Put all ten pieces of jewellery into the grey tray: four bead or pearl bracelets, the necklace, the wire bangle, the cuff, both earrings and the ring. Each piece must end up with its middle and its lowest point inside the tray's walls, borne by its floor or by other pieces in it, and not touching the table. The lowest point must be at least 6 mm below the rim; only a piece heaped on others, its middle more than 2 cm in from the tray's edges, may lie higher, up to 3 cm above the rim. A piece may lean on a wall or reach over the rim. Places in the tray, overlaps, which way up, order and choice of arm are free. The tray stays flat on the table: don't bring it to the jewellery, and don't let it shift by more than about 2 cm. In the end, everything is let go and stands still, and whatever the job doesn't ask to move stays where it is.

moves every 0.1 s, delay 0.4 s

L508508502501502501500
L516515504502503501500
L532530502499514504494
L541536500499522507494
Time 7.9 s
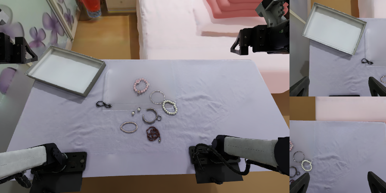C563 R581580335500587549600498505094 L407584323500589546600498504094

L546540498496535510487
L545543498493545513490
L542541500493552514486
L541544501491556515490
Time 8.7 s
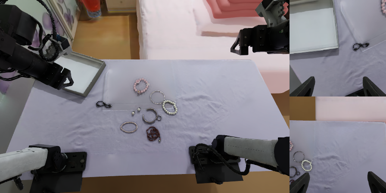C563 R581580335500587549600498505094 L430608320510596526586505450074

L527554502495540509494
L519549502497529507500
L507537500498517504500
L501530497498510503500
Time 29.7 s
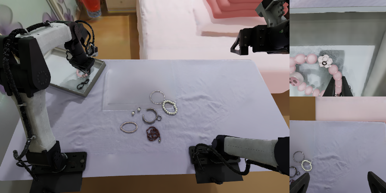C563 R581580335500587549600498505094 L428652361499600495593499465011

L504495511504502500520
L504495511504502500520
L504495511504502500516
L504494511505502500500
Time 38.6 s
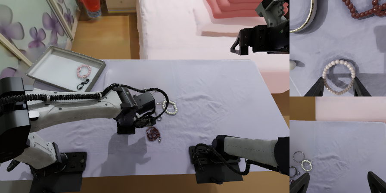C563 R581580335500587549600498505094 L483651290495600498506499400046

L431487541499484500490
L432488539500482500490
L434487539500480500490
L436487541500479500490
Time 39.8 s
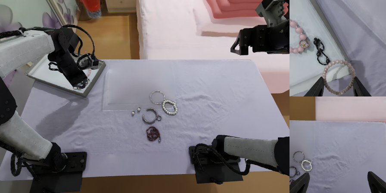C563 R581580335500587549600498505094 L426639338499600499568500427045

L488521509501503500490
L495517506502503500490
L499511504502503500490
L499507504502502500490
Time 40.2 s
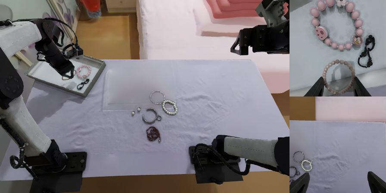C563 R581580335500587549600498505094 L408644351500600499577500436045

L498503505503502500490
L498501505503502500490
L499500505503501500490
L499499504
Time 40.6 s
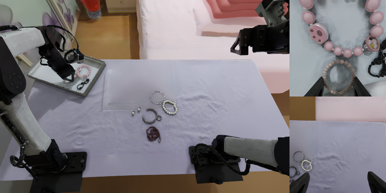C563 R581580335500587549600498505094 L407651351500600497576498435045

L499499504
L499498503
L499497503502501500521
L499497503502501500521
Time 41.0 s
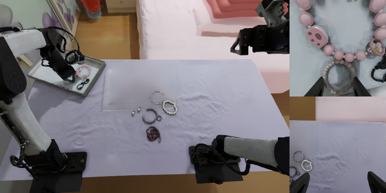C563 R581580335500587549600498505094 L407653352500600498575499434045

L499497503502501500519
L499497503
L499497502
L499497501
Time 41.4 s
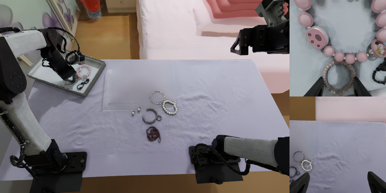C563 R581580335500587549600498505094 L407653352500600498575499434055

L499497501
L499497501
L499497500
L499497500
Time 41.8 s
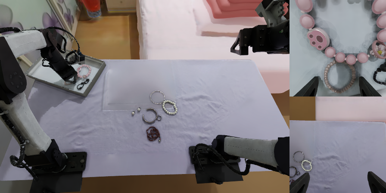C563 R581580335500587549600498505094 L407653353500600499575500433065

L500497501
L500497501
L500497501
L501497501
L500497501
L500497501
L500497501
L501497501
L501497501
L501484496498500500500
L502471492496500500500
L516454488498501500500
L529441484499503500500
L552452474500509500500
L571469468500514500500
L580489458497521500508
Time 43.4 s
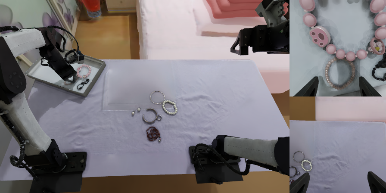C563 R581580335500587549600498505094 L407650353500600499574499433065

L578502452494525501508
L574506454494529501509
L573504457496532501506
L573501458497536501509
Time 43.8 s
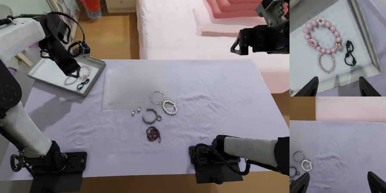C563 R581580335500587549600498505094 L423635348500600505564504424066

L573500459498539501506
L572501458498540501508
L571501458498540502505
L571501460498538502507
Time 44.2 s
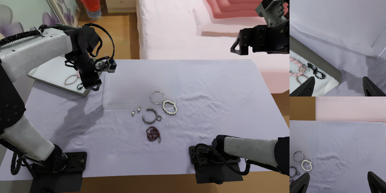C563 R581580335500587549600498505094 L449636334500600501536501407078

L573502463497535502505
L570507464496529504506
L565512463496524505500
L555518467496517505500
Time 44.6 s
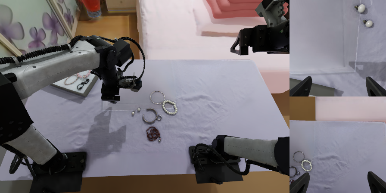C563 R581580335500587549600498505094 L474635321502600502493502400087

L546523472497511504500
L526529481496505506500
L512532486496501506500
L504525493497498505500
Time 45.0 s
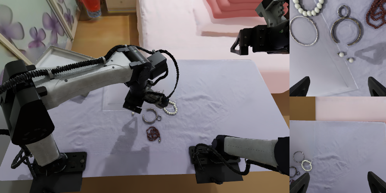C563 R581580335500587549600498505094 L500634311505600504461505408092

L503518496498498503500
L502516497498498503500
L502516497498498503500
L501516497498498503500
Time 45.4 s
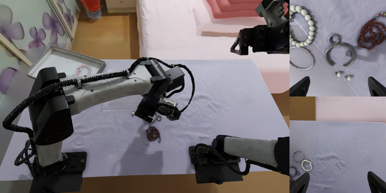C563 R581580335500587549600498505094 L509639304502600502452502412092

L501516497498498503500
L501514498498498503500
L500510498
L500504498
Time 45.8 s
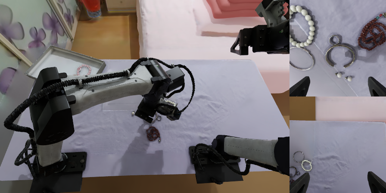C563 R581580335500587549600498505094 L509640305502600502453502412092

hold
L501499498
hold
hold
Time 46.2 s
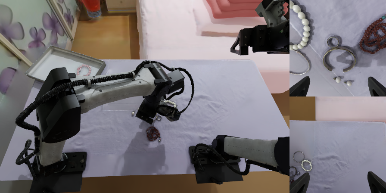C563 R581580335500587549600498505094 L509644304499600500455500411092

hold
hold
hold
L502506501501500499500
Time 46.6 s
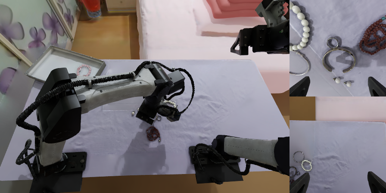C563 R581580335500587549600498505094 L509644304499600500455500411092

L504514502501499498500
L502522502
L501527501501498499500
L501525501
L501522501
L501516501500499500500
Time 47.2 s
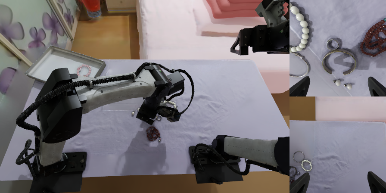C563 R581580335500587549600498505094 L509646304500600500455500411092

L500511501
L500508501
L499506500
L499505500
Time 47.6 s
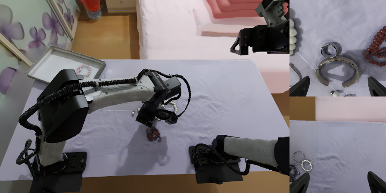C563 R581580335500587549600498505094 L508652304500600500456500410092

L498505499
L498505499
L498505499
L499504500
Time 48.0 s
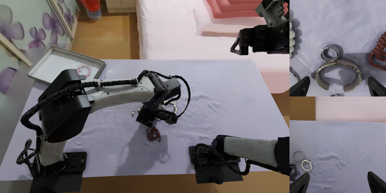C563 R581580335500587549600498505094 L509654304501600501456501410092

L499503500
hold
hold
L500501500500500501460
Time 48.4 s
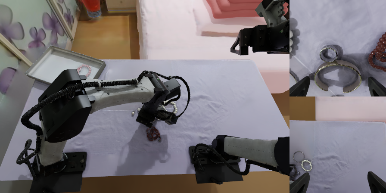C563 R581580335500587549600498505094 L509654304500600500457501410092

L500501500500500501460
L499501500499500501460
L498501499499500501460
L498501499499500501460
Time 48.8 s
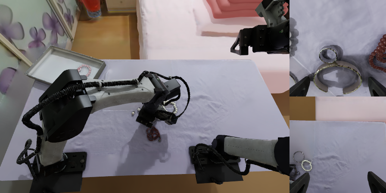C563 R581580335500587549600498505094 L509655304500600500457501410084

L498501499499500501460
hold
hold
hold
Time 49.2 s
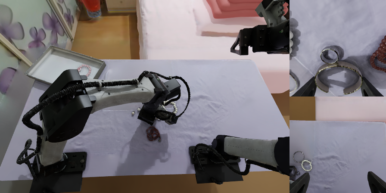C563 R581580335500587549600498505094 L509655304501600501457501410068

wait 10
L495488497499501503490
L490475494498501505490
L483454501498500503490
L479435510501500500490
L465438526504499495490
L448444540507497492490
L431456546507495493490
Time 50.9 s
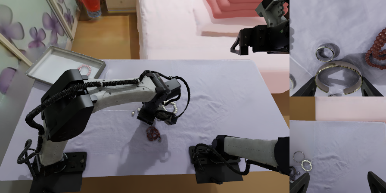C563 R581580335500587549600498505094 L507653302496600497457496410068

L424470544506495495490
L425479541506495497490
L427483539506495497490
L429481541508494496490
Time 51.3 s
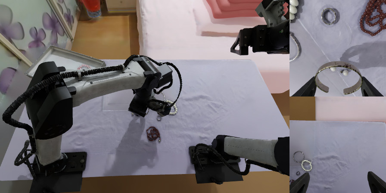C563 R581580335500587549600498505094 L496642309496600495462494408069

L429480543509493496490
L429480543510493497490
L429481543510493497490
L429481542510493498490
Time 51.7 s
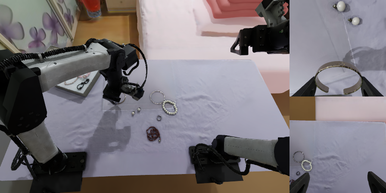C563 R581580335500587549600498505094 L469641322496600491475490404069

L428481544510493499490
L429481547509494500490
L427486544506495501490
L426489539504496502490
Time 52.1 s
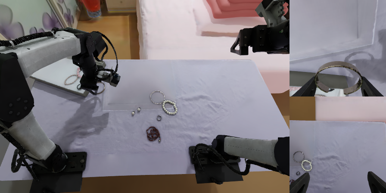C563 R581580335500587549600498505094 L445640333499600490490490401069

L425488536503497502490
L428491537504499502490
L431495538505501503490
L447509529505503503490
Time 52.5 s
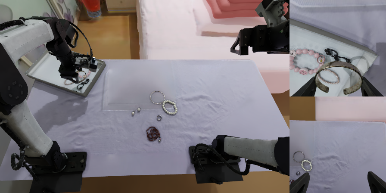C563 R581580335500587549600498505094 L422639348503600495504495400069

L462519521505505504490
L480520509503505503490
L488516509504505504490
L492510508505504504490
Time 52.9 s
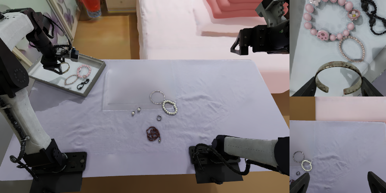C563 R581580335500587549600498505094 L398642361503600498511498401069

L493506509506503504490
L492502511507503504490
L492499512507503504490
L493498511507503504490
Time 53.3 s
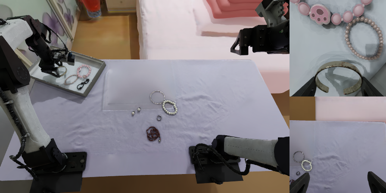C563 R581580335500587549600498505094 L393650361505600494510494401069

L494497510506502504490
L494497509506502504490
L493495510506502504490
L493495510506502504519
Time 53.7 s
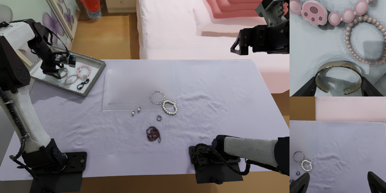C563 R581580335500587549600498505094 L393653361505600494509494401069

L493495510506502504519
L493495510506502504517
L493496513507502504500
L493496513507502504500
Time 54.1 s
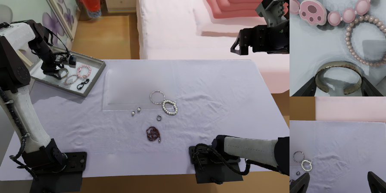C563 R581580335500587549600498505094 L393653361505600494509494401069

L493496512507501504500
L494496511506501504500
L494496509505500504500
L495496507504500503500
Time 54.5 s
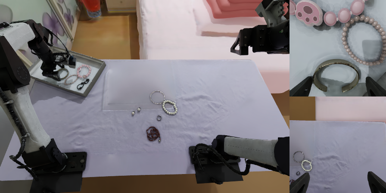C563 R581580335500587549600498505094 L393653360505600493508493401085

L496495501
L498494498
L500494497
L500494496
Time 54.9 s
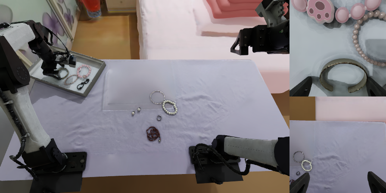C563 R581580335500587549600498505094 L392654364503600499507499400085

L501494496
L501494496
L501494497
L501494497
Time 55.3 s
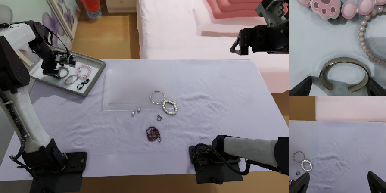C563 R581580335500587549600498505094 L391654364501600500507500400085

L501495497
L501495497
L501496499
L501497500
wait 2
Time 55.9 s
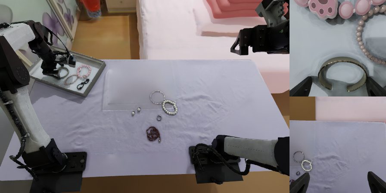C563 R581580335500587549600498505094 L391654364501600500507499400085

hold
L499500502
hold
hold
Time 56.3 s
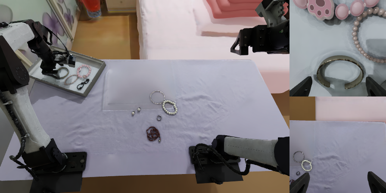C563 R581580335500587549600498505094 L392653363501600499507499400085

hold
L501489497498500500500
L502477494497500499500
L513461489498500500500
L523453483500501500500
L543462471500503500500
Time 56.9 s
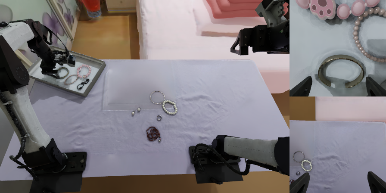C563 R581580335500587549600498505094 L391652364501600499507499400085

L559475464501504500500
L569496453498506499500
L569507455498507500500
L565510460501507500500
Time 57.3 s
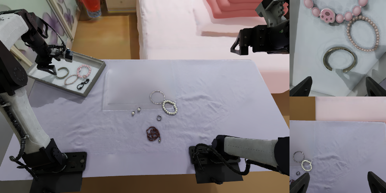C563 R581580335500587549600498505094 L394640362501600502506502400085

L564509464503508500500
L563507464503510500500
L564507465503511500500
L564508463503512500500
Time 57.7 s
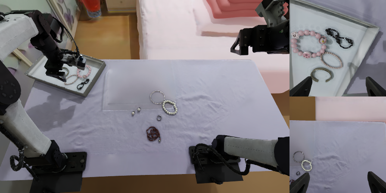C563 R581580335500587549600498505094 L417634345501600497493498400085

L564509462502512499500
L564509461502512499500
L564509462502511499500
L565509460501511499500
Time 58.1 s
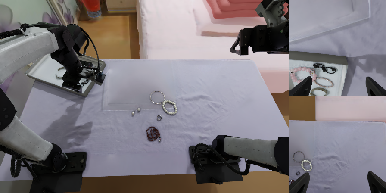C563 R581580335500587549600498505094 L439633331500600498476498403085

L564509460501510499500
L564509460501509499496
L566509461501508499500
L569509463501506499500
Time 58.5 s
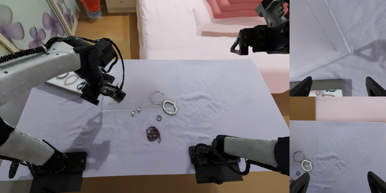C563 R581580335500587549600498505094 L461633316500600498456498410085

L569511463500505501500
L566514464499502501500
L562516465499501502500
L549523470499498502500
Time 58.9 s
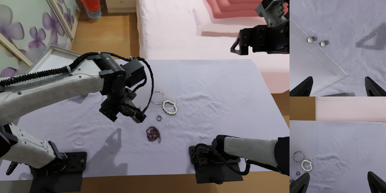C563 R581580335500587549600498505094 L481633300500600500440500420083

L540529474499497502500
L523534484498495504500
L515535492499495503500
L510528498499495501500
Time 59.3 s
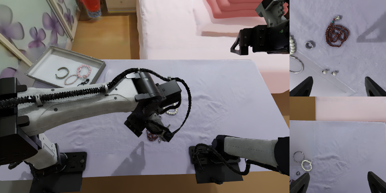C563 R581580335500587549600498505094 L504633288503600501433503426083

L510522500500497500500
L508520501
L506520500
L506520500
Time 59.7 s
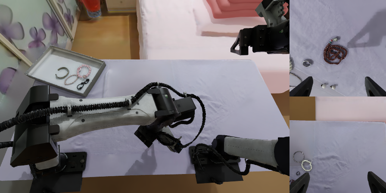C563 R581580335500587549600498505094 L510638282500600500433500426083

L506520500
L505518500
L502512499
L500505499
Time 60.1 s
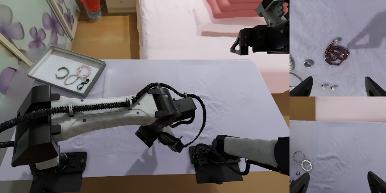C563 R581580335500587549600498505094 L511639282500600500434500425083

L500501499
hold
hold
hold
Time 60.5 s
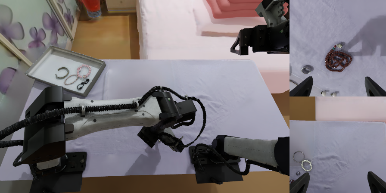C563 R581580335500587549600498505094 L512643282500600500435500424083

L502507500500499499500
L504514501500499498500
L504523500
L504527500500498499500
L503524500
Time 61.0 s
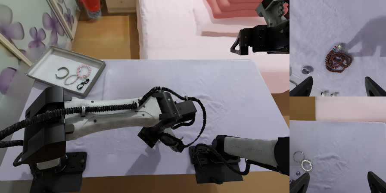C563 R581580335500587549600498505094 L513644282500600500435500424083

L503520500
L502512500500500499500
L502507500
L502504500
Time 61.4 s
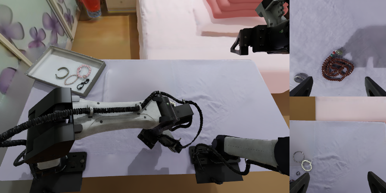C563 R581580335500587549600498505094 L512650282499600500436500423083

L501503500
L500502500
L500502500
L499502499
